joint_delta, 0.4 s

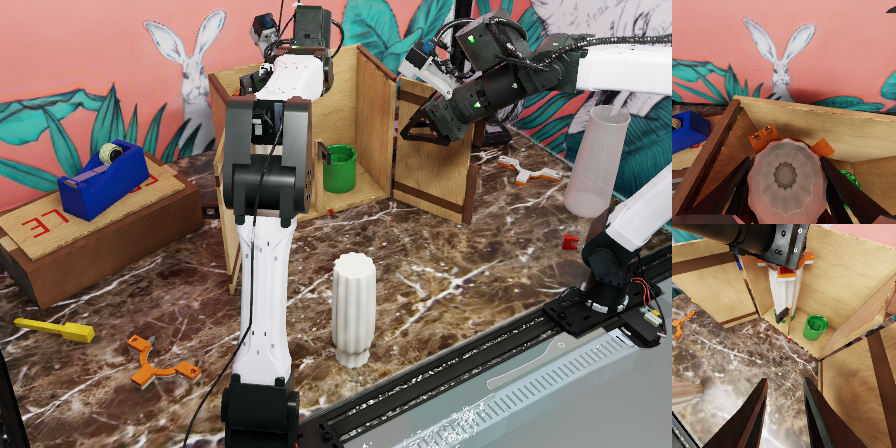R joints 35 63 58 -32 1 0, 282 -112 237, 66 43 -62, 55 -83 0, 39. L joints -37 119 110 -28 -35 -23, 510 34 237, 86 4 -50, 6 -100 1, 75. Camera -474 480 797, 67 -40 -62, -51 -86 0

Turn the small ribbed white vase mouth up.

R500500500500500500501 L489475507453477484512
